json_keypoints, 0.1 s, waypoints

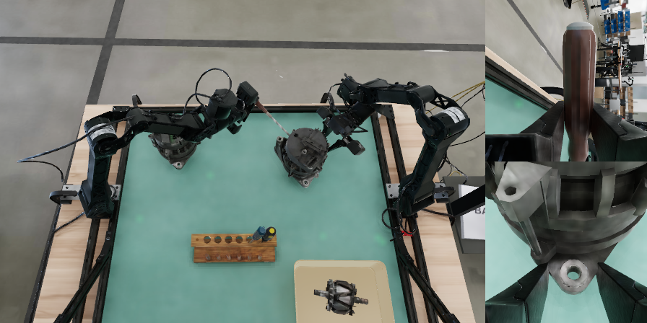R 199 -230 64, -40 62 -67, 84 54 0, 34. L 317 -9 148, 67 -66 -34, 15 -34 93, 18. Camera -296 17 1026, 42 1 -91, 0 -100 -1
{"right": {"points": [246.5, -304.7, 145.1, 175.9, -244.4, 64.5, 221.8, -215.3, 64.4]}, "left": {"points": [237.1, 70.3, 189.5, 319.8, -15.6, 166.0, 314.3, -2.8, 130.6]}}

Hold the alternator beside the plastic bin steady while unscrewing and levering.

{"right": {"points": [246.1, -305.1, 145.0, 189.9, -235.3, 64.5, 206.8, -224.6, 64.6]}, "left": {"points": [240.5, 73.0, 190.4, 319.9, -11.4, 157.7, 315.9, -5.6, 139.0]}}
